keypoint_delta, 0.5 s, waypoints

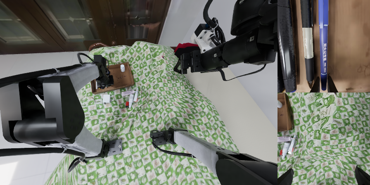R 218 243 226, -8 89 45, 99 1 16, 92. L -191 526 291, -4 97 23, 98 0 19, 10. Camera 568, 6 91 40, 100 -7 0

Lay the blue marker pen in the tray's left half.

R500500500496499500504500501 L502517497490501498509501502
